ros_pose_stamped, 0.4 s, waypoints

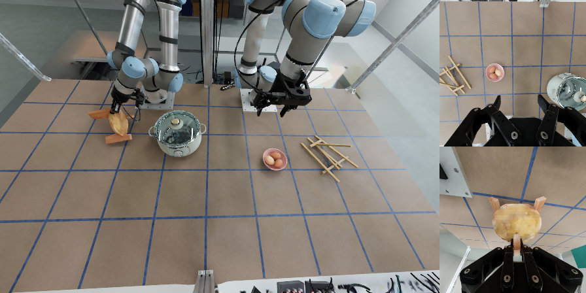R 293 -498 180, 8 -65 -75, 99 15 -2, 16. L 482 234 378, 2 -4 -100, 0 -100 4, 88. Camera 870 11 807, -50 6 -86, 3 100 6
right_pose: {position: {x: 0.2926, y: -0.4977, z: 0.1798}, orientation: {x: 0.607, y: 0.713, z: -0.237, w: 0.258}}
right_gripper: {position: 0.0163}
left_pose: {position: {x: 0.4824, y: 0.2345, z: 0.3777}, orientation: {x: 1.000, y: -0.002, z: 0.012, w: 0.018}}
left_gripper: {position: 0.0881}

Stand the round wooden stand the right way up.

right_pose: {position: {x: 0.3746, y: -0.4735, z: 0.2442}, orientation: {x: 0.640, y: 0.714, z: -0.185, w: 0.215}}
right_gripper: {position: 0.0000}
